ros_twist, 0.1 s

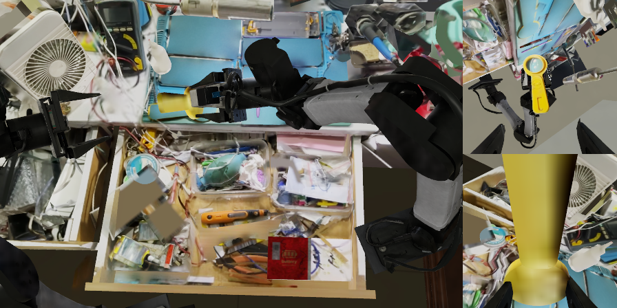R 377 21 104, 35 87 -34, 89 -21 40, 50. L 370 196 188, 11 -90 -41, 88 -11 47, 72. Camera -1 2 863, 31 -1 -95, -32 -94 -9

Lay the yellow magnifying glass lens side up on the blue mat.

right_twist: {linear: {x: 0.053, y: 0.126, z: 0.095}, angular: {x: 0.63, y: -0.74, z: 0.29}}
right_gripper: {position: 0.008}
left_twist: {linear: {x: -0.057, y: -0.117, z: -0.004}, angular: {x: -0.01, y: 0.03, z: -0.20}}
left_gripper: {position: 0.072}
